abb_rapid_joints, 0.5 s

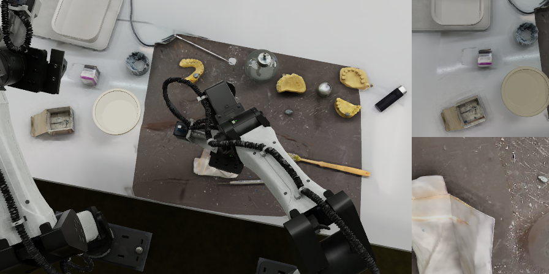R joints 42 99 64 -49 -3 -45, 236 1 50, 5 11 -99, 100 -6 4, 9. L joints 34 81 102 -87 16 31, 261 339 310, 47 -1 -88, -2 -100 0, 94. Camera 4 -10 1101, 23 5 -97, 22 -98 0
T_ROB_R: MoveAbsJ [41.6,99.2,64.3,-49.0,-3.2,-45.3], vmax, fine, tool0;
T_ROB_R: g_MoveTo 8.6;
T_ROB_L: MoveAbsJ [33.7,81.2,102.4,-87.1,15.5,31.2], vmax, fine, tool0;
T_ROB_L: g_MoveTo 94.0;

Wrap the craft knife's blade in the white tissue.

T_ROB_R: MoveAbsJ [41.5,99.2,64.5,-50.0,-3.9,-45.4], vmax, fine, tool0;
T_ROB_R: g_MoveTo 3.5;
